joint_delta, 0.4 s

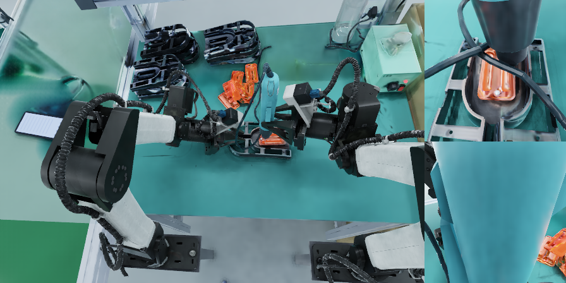R joints 8 93 26 45 -65 -14, 293 -34 135, 26 95 -16, 95 -28 -11, 32. L joints -10 106 41 0 57 61, 292 36 35, 8 -87 -49, -100 -9 -1, 18. Camera 0 0 702, 38 15 -91, 5 -99 -14

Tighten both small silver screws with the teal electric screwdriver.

R501497500555492506468 L501500496495497498482
